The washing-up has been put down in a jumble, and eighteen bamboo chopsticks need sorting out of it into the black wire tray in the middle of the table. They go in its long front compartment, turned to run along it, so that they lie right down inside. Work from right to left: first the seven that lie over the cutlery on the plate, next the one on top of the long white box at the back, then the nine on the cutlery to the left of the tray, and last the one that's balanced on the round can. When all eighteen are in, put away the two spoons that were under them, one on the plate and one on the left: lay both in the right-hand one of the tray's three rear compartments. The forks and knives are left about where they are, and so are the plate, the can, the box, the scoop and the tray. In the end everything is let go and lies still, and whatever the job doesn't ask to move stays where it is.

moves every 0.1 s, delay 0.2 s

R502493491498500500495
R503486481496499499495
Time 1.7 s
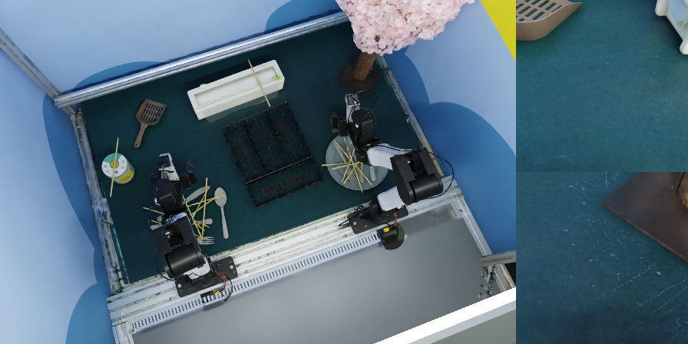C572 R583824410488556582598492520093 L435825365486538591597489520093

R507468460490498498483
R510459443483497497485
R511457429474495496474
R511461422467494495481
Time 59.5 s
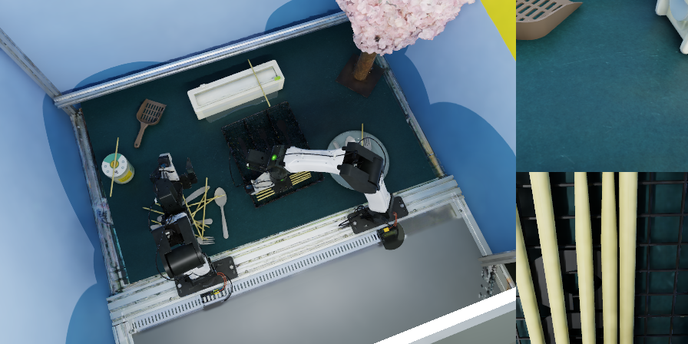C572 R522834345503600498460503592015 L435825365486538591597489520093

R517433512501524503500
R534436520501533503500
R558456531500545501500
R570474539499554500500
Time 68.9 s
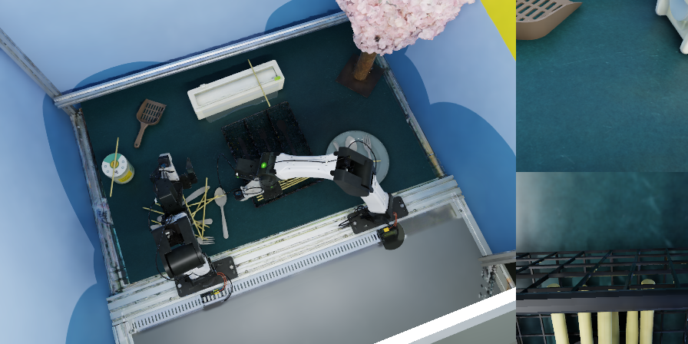C572 R514834339502600498461503592002 L435825365486538591597489520093

hold
hold
R500499499500500500514
R500499499500500500513
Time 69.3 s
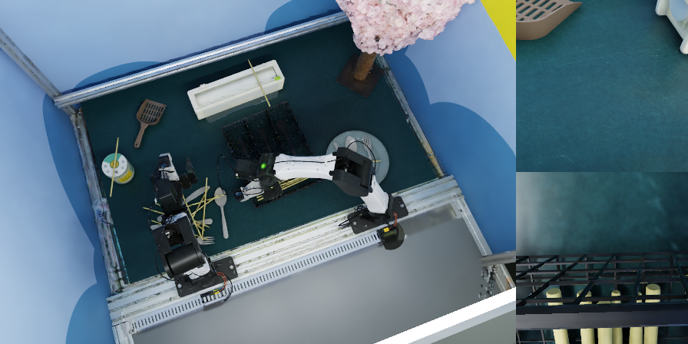C572 R514834339502600498461503592002 L435825365486538591597489520093

R500499500500500500510
hold
hold
hold
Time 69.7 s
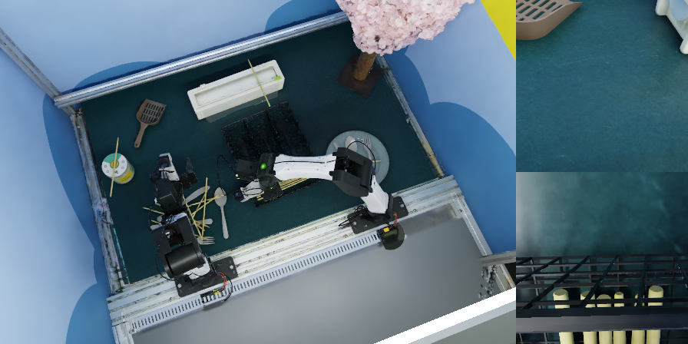C572 R514834339502600498461503592015 L435825365486538591597489520093

R500490500
R500480500
R503457502500501500500
R504436504501503501500
R523434510501505502500
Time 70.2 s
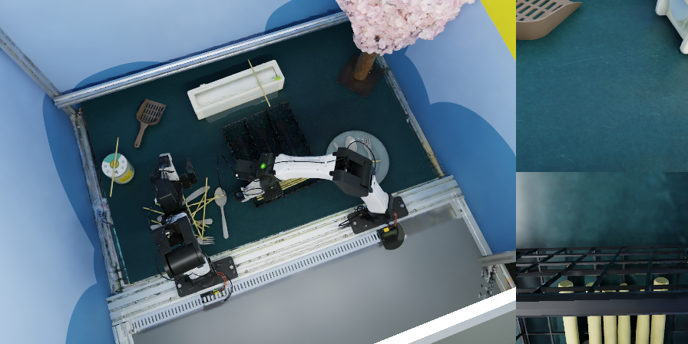C572 R514834339503600498461504592015 L435825365486538591597489520093

R543439516501508501500
R569459523500511499500
R582478529500513498500
R587491530500513497500
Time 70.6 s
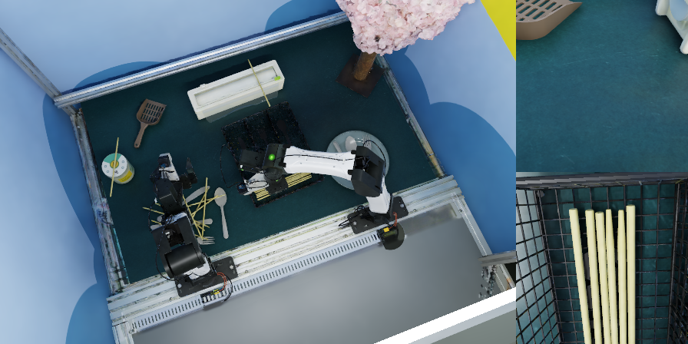C572 R519816341500600499464501593015 L435825365486538591597489520093

R581493530500512499500
R576492530501510501500
R577493530502509501500
R573501526502506500500
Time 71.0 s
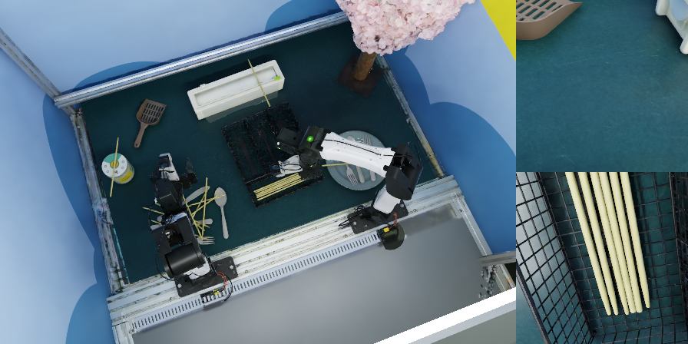C572 R547813352503600497481503598015 L435825365486538591597489520093

R568510523501504500500
R549527516
R532539513501497501500
R512538510502494502500
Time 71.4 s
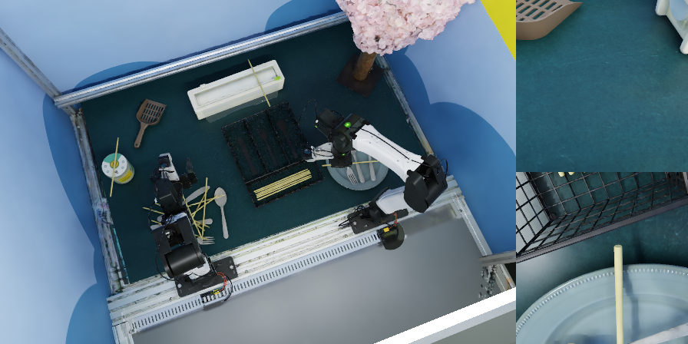C572 R571815360504600497494503600015 L435825365486538591597489520093

R501533511504495504500
R495518512505497504500
R495509510504499503500
R496502508503500503500
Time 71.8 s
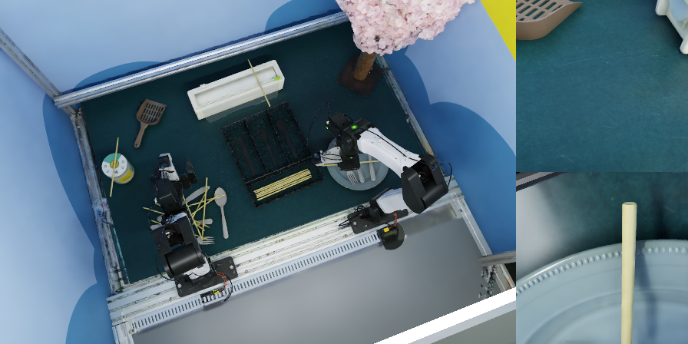C572 R578826361505600495491506599015 L435825365486538591597489520093

R499500505
R500500503
hold
hold
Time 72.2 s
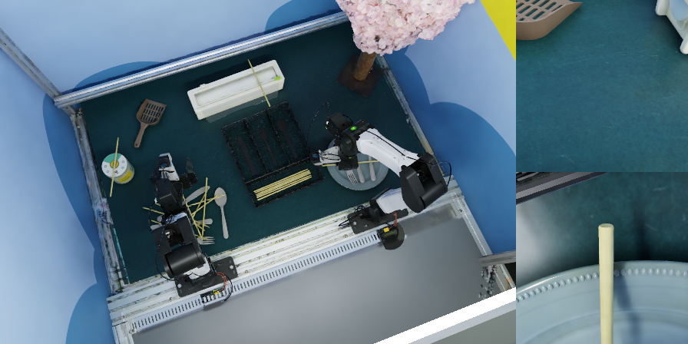C572 R577828362503600498490502599015 L435825365486538591597489520093

hold
hold
hold
hold
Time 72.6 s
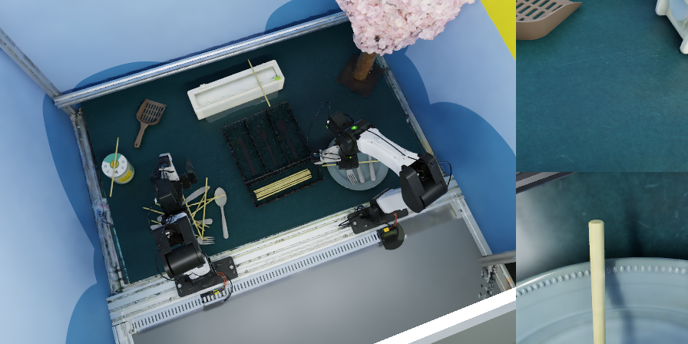C572 R577828363503600499490502599015 L435825365486538591597489520093

R500505499
R500510499
R500512499
R498513501
R497511502
R497510503
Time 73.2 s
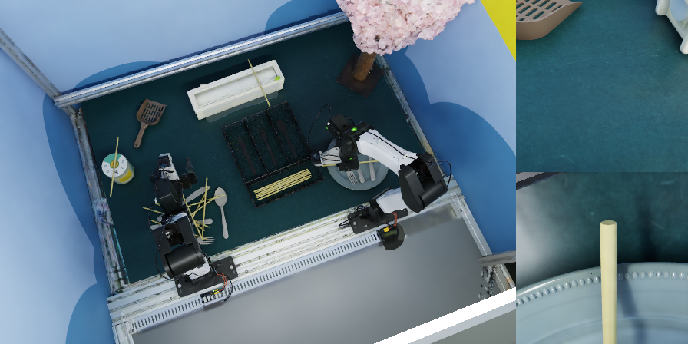C572 R578831362503600498490502599015 L435825365486538591597489520093

R498506502
R498503502
R498501501500500500485
R499501501500500500485
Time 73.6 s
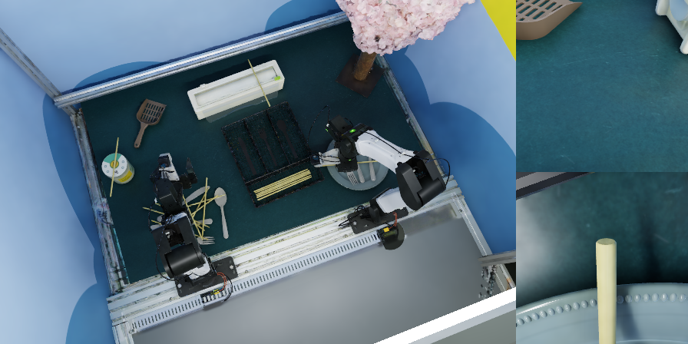C572 R577833363503600498490502599015 L435825365486538591597489520093

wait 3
R499490500
R499479500
R499454500
R498431501
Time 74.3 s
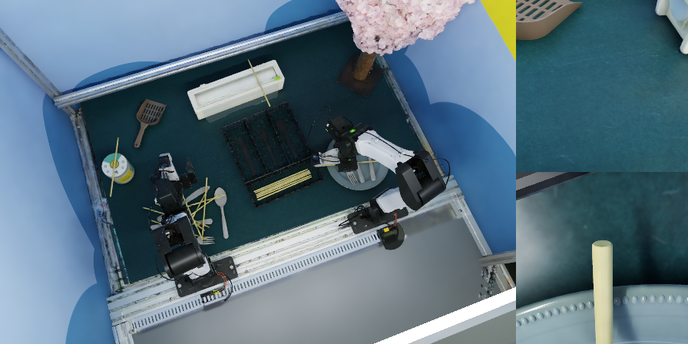C572 R577833363503600498490502599004 L435825365486538591597489520093

R500431499
R505444492
R509471485495500497497
R509485485495500497497
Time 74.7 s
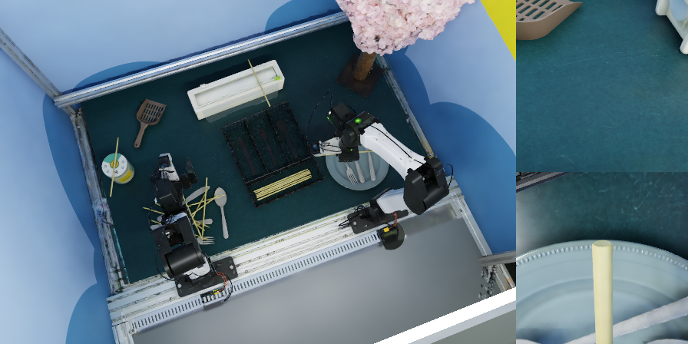C572 R575816367500600503490497599004 L435825365486538591597489520093

R506491490497500498497
R503491495
R501491498
R500491499
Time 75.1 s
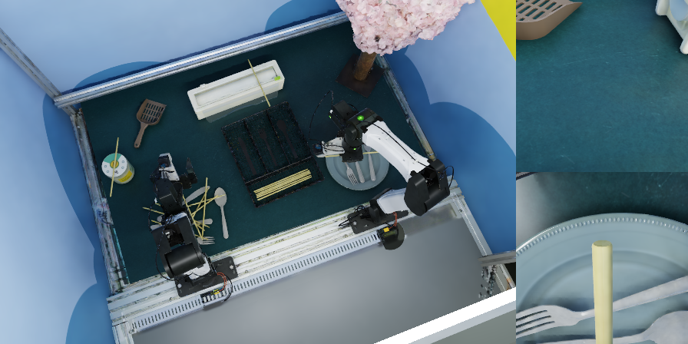C572 R577812364503600498490503599004 L435825365486538591597489520093

R499492499
R500495499
R500497499
hold
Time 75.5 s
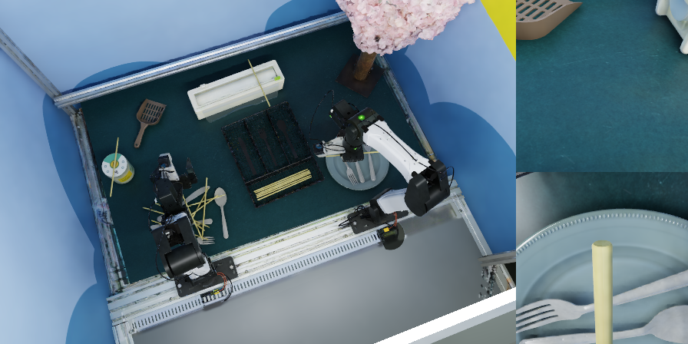C572 R577811363503600498490503599004 L435825365486538591597489520093

hold
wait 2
R489500497500499501497
R480501493500498501497
R457502485500495501497
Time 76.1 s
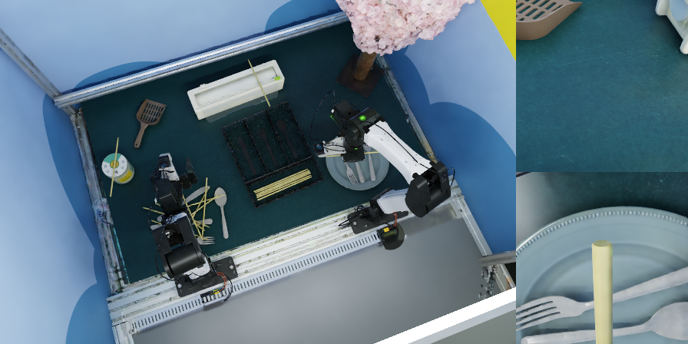C572 R577810363503600498490502599004 L435825365486538591597489520093

R440504479499493500497
R427506475499492500497
R423507475499492501497
R423506475500493502497
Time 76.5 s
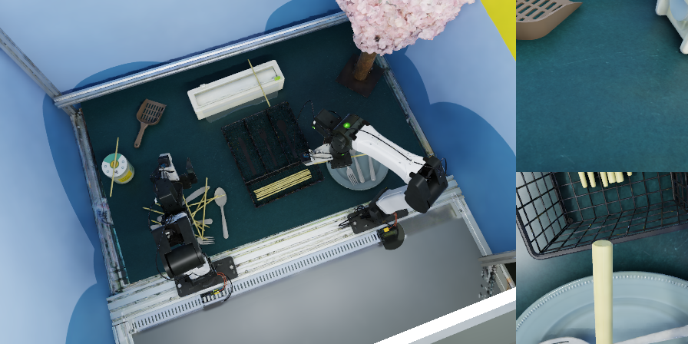C572 R563809357503600498478502598004 L435825365486538591597489520093

R422506475500493502497
R424510476500493501497
R427514476500494501497
R445529481500497500497
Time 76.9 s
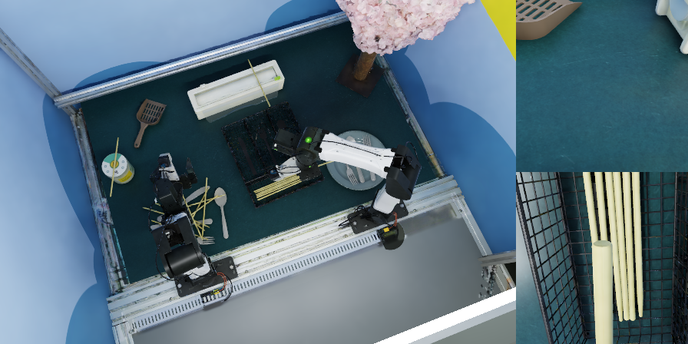C572 R538810347502600498464502593004 L435825365486538591597489520093

R462543485
R482553493
R491559498
R497552500
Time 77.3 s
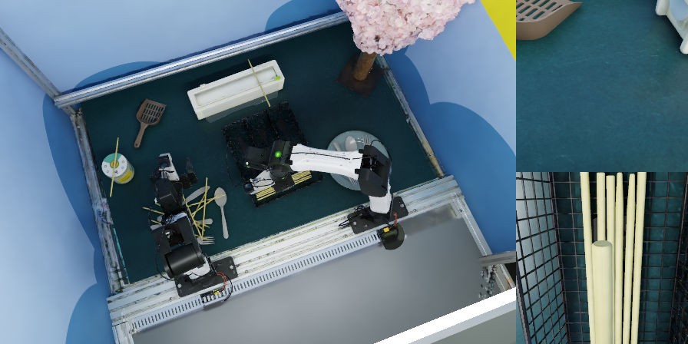C572 R521815341501600498459502591004 L435825365486538591597489520093

R496543501
R494527501
R495518501
R498515500
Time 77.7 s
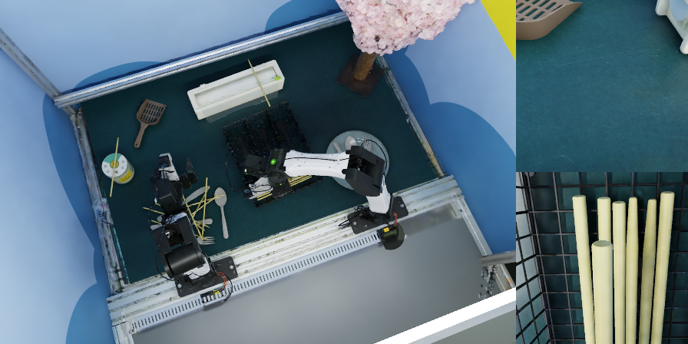C572 R520829340502600498460503592004 L435825365486538591597489520093

R501514500
R503514499
R504514499
R504513499
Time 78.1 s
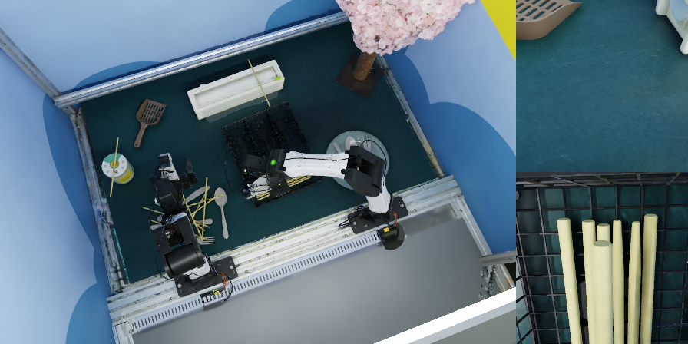C572 R519830341499600499460501592004 L435825365486538591597489520093

R503508499
R500503500
hold
hold
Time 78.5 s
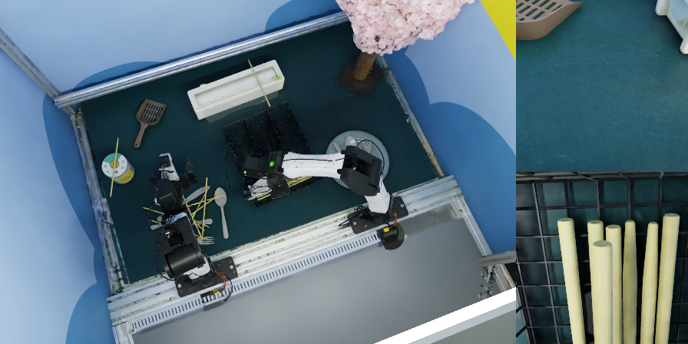C572 R520834340502600498461503592004 L435825365486538591597489520093

hold
hold
R501499501500499500514
R501500501500499500512
R501500500500499500509
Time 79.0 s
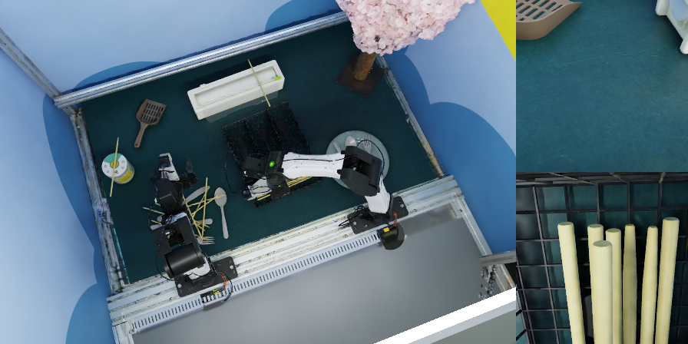C572 R519834340501600498461502592004 L435825365486538591597489520093

R501499500
R501500501
hold
R501490500
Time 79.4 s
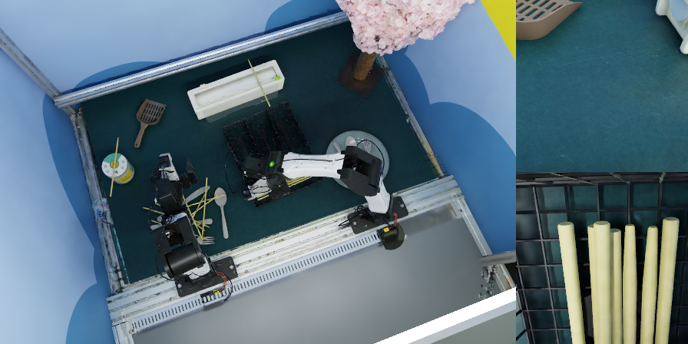C572 R519834340501600498461502592015 L435825365486538591597489520093

R500480500
R500456505501507501500
R497433509502513503500
R496428530504526506500
R501433548505536507500
R507453570504548508500
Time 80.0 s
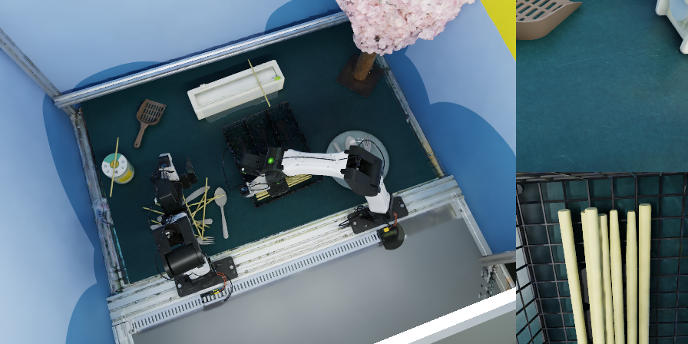C572 R518824341501600498465502594015 L435825365486538591597489520093

R508468582503555509500
R505476585503559511505
R499480586502561514505
R495484585501560516505
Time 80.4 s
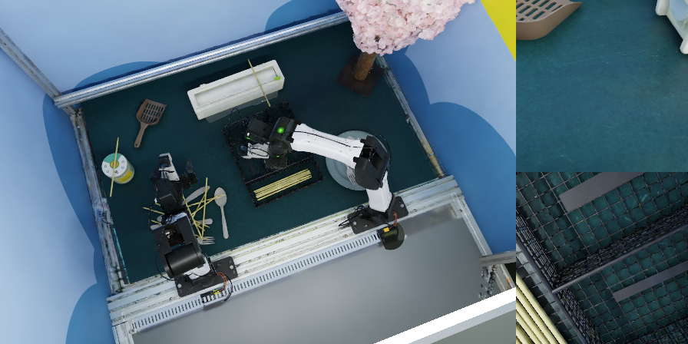C572 R517810363492600504511497599016 L435825365486538591597489520093

R495485586500560517500
R493483588499556518500
R492482588499552519500
R493496573498539514500
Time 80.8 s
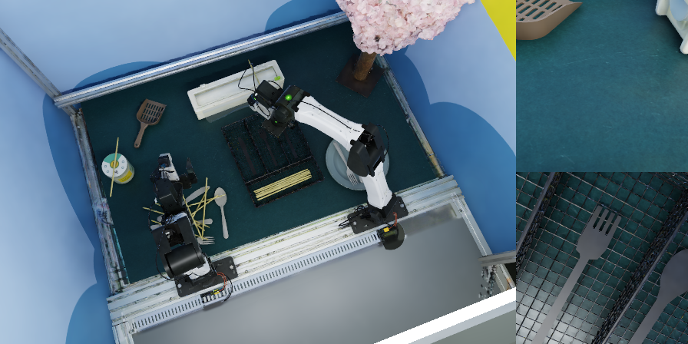C572 R517806392484598513565500576022 L435825365486538591597489520093

R493512556496527510500
R494524531494516504500
R493528515495508502500
R495516505496504501500
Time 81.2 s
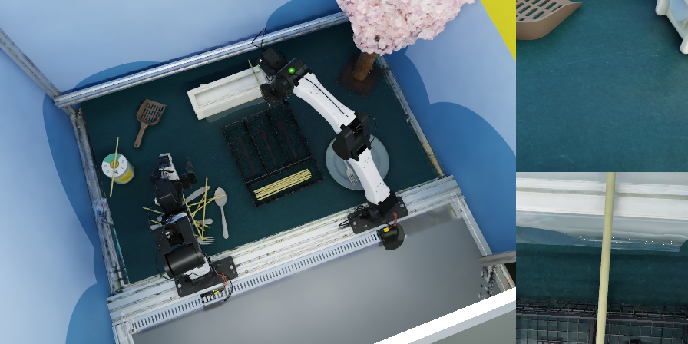C572 R515806417478595521589510545022 L435825365486538591597489520093

R497503504499503502500
R497496505501503503500
R497495505501502503500
R497495505501502503500
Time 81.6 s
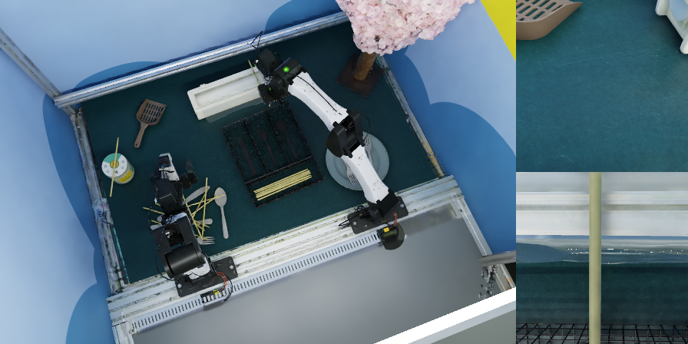C572 R514813419480597517590511542022 L435825365486538591597489520093

R497495505501502503500
R498496504501502502500
R498498503
R498500502
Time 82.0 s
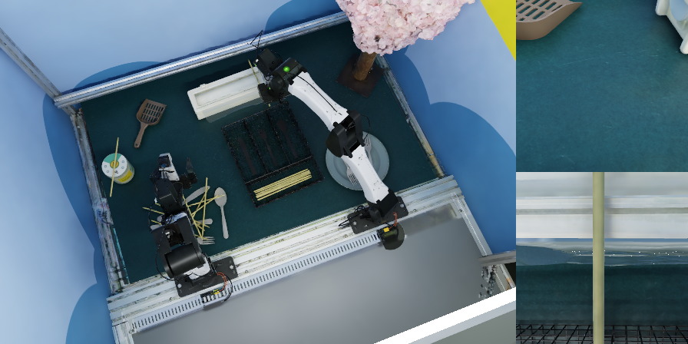C572 R513813419479596518590512541022 L435825365486538591597489520093

hold
hold
hold
hold
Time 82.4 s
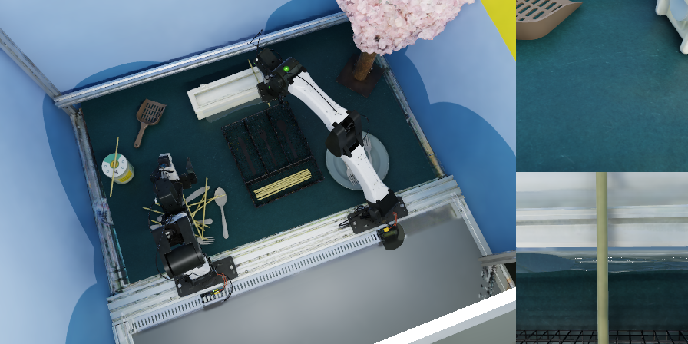C572 R513812420478596519591513540022 L435825365486538591597489520093

hold
R499504501501500502500
R498510503502501503500
R497512503502501503500
R494500507505500504500
R491488510507500506500
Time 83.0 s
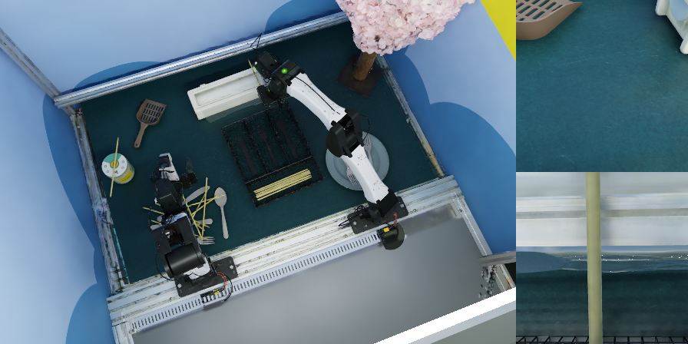C572 R513819419481597516591512539022 L435825365486538591597489520093

R492489509506500506500
R495492506504500504500
R497493504504500503500
R498491504503500503500
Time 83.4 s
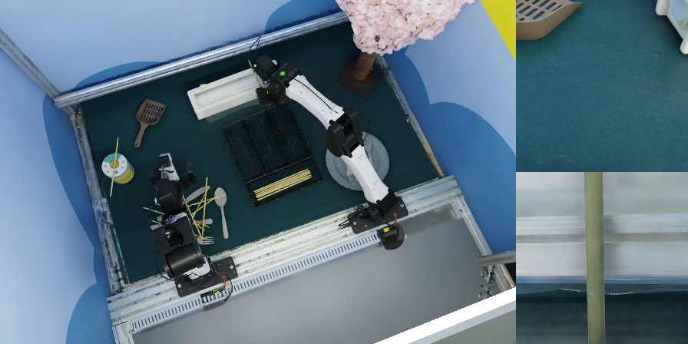C572 R512822421479596518591513540022 L435825365486538591597489520093

R499491502503500502500
R499489502503500502500
R499489502503500502500
R500489501502500502500
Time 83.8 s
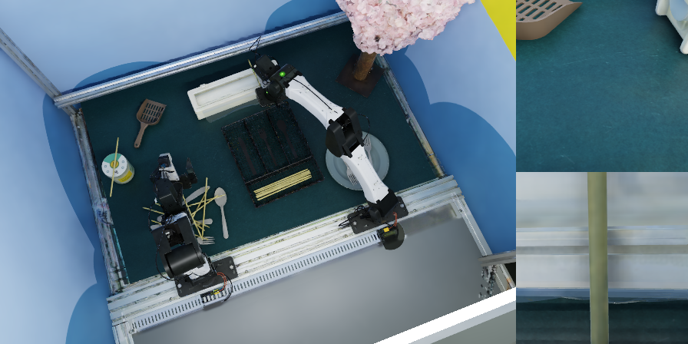C572 R511823421478596518591513540022 L435825365486538591597489520093

R500490501
R500490501
R500489501
R500489501
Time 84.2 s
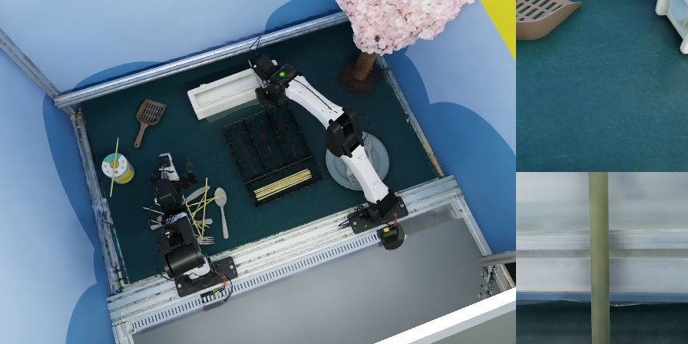C572 R511823421478596519591513540022 L435825365486538591597489520093

R500491501
R500496501
hold
R500503500
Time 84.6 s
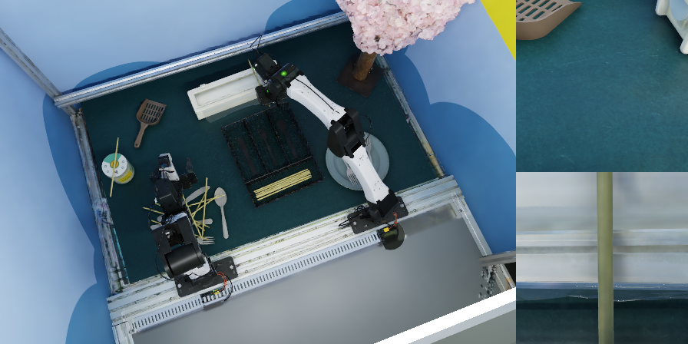C572 R511819421476595521591514540022 L435825365486538591597489520093

R500503500
R500503500
R500503500
R500503500
R500503500
R500503500
R500503500
R500503500500500500478
R500503500500500500478
R500503500500500500493
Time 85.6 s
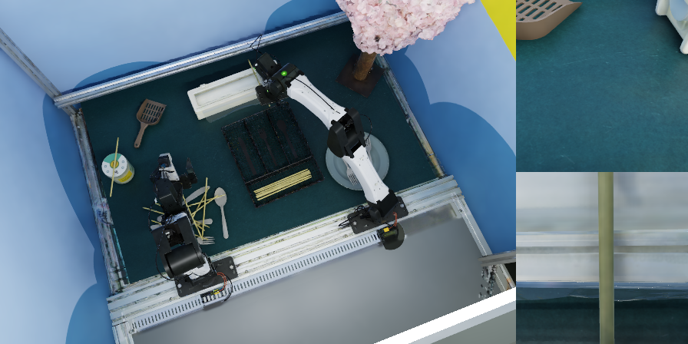C572 R511819421476595521591514540014 L435825365486538591597489520093

R500503500
R501503500
R501502500
R502495499
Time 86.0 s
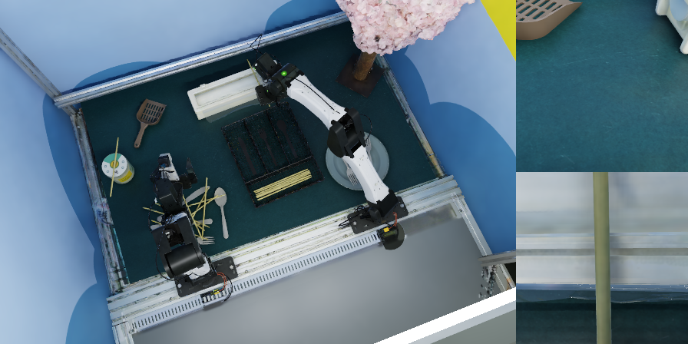C572 R511819422476595521591514540004 L435825365486538591597489520093

R503488497
R508474491
R513460486
R514457486
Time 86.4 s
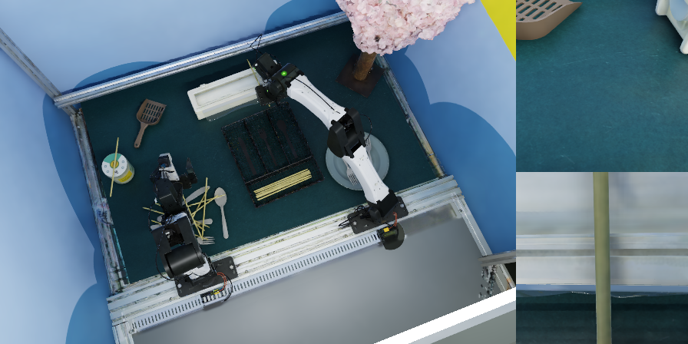C572 R511819421476595521591514540004 L435825365486538591597489520093

R513453487
R508463491
R505476494
R503486497
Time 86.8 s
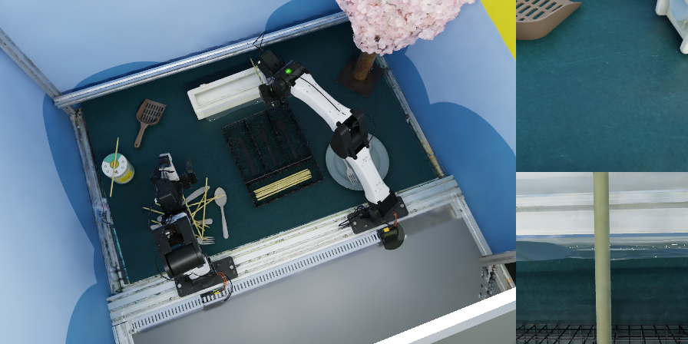C572 R514811418477595520591514540004 L435825365486538591597489520093

R503488497
R502488498
R501488498
R501488499
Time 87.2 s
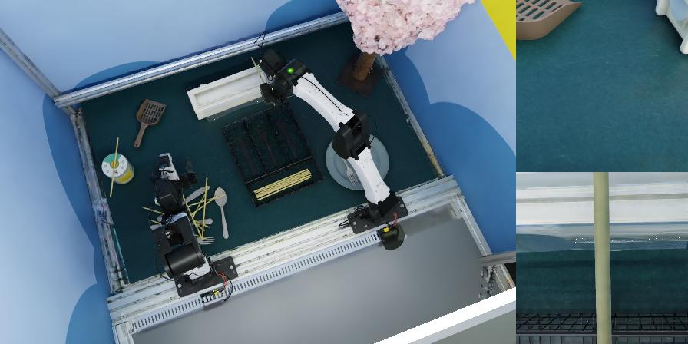C572 R515809417477595520591514540004 L435825365486538591597489520093

R500488500
R499488501
R499491501
R499497501
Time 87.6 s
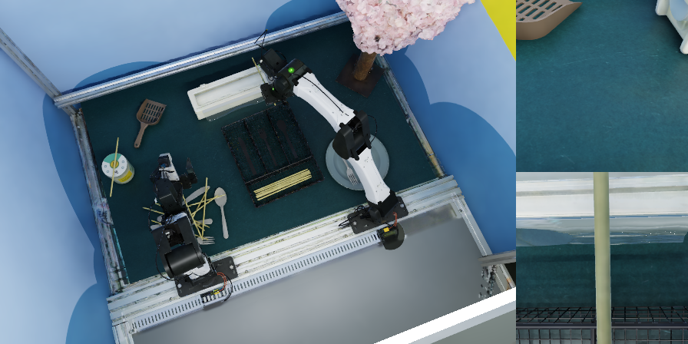C572 R515808417477595520591514540004 L435825365486538591597489520093

hold
R500503500
R500503500
R500503500
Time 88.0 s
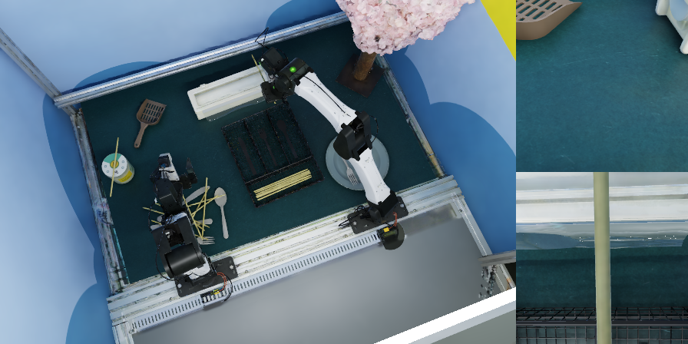C572 R515805417476595521591514540004 L435825365486538591597489520093

R500503500
R500503500
R500503500
R500503500
R500503500
R504504491500495498497 L502494493498500500500
R507505482500491497497 L504488487495499499500
R515505462500475495497 L510472470487498498481
R518499449503462496497 L514462455478497496481
R517496442504450497497 L516460443468495495471
R512495441506442499497 L519469434458494492480
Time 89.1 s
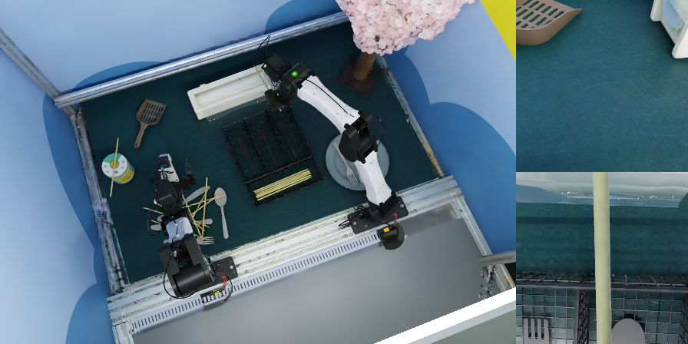C572 R521810409480597514587511549004 L436816360485540590597489521080

R508499443506438501497 L523487423447493489470
R511506442505436501497 L527489413441492488480
R513508441505435502497 L528478406443491490475
R514507439505435504497 L528469402447491492484
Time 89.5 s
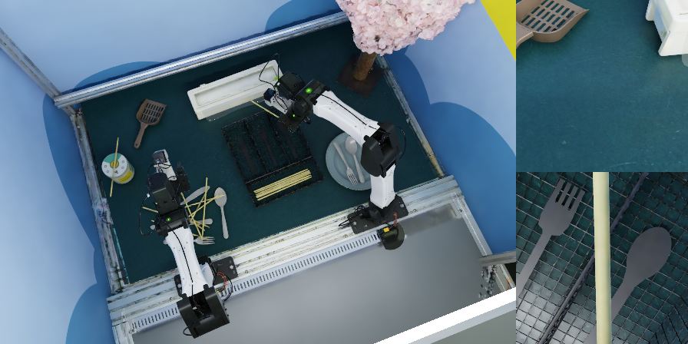C572 R529809390477597505551508585004 L439797350483558580596492527042

R516509434505437506497 L523480412455491493487
R517512431504439507497 L517494423463492495495
R515526442503453506497 L510511442472494496500
R510538455502468505497 L505513461480496497500
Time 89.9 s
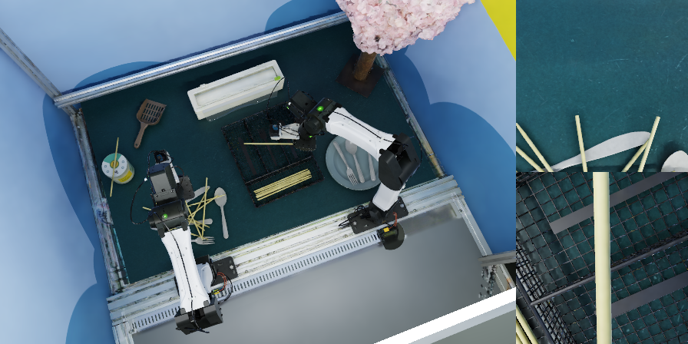C572 R538811370476597494494505600004 L446782332483582554594497534019

R504548474501481504497 L502509476488497499500
R499550486500489504497 L501503486493498500500
R493538496501494505497 L500500490496498500500
R491531498500496504497 L500500492497498500500
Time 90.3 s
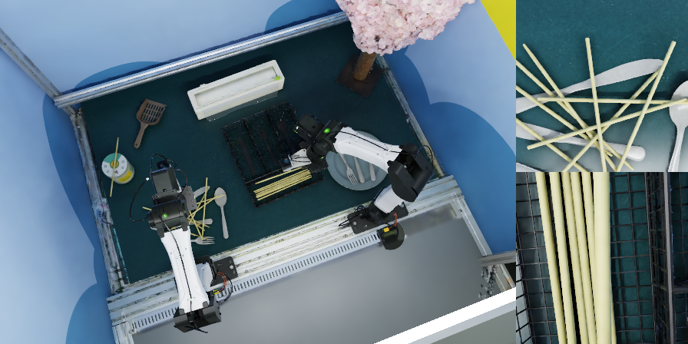C572 R545823356477597488464503593004 L448785322485591538593500536018

R492520498499496503497 L500499494
R495513496498497501497 L500500496
R498509494497497500497
R500509492497497499497
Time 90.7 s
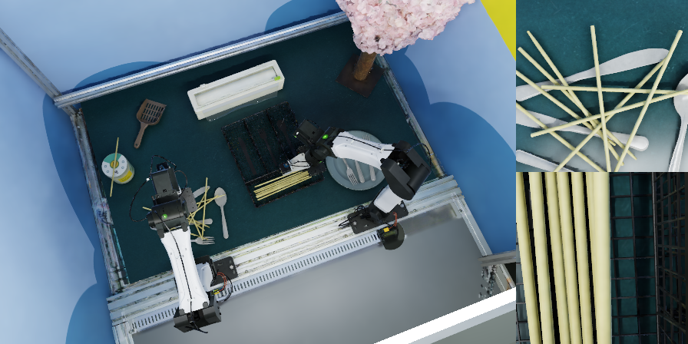C572 R543830357473596490462499593004 L448785320484592536593501538018

R501509491496497499497
R502510491496497498497
R503509491496498498497
R502506493497499498497
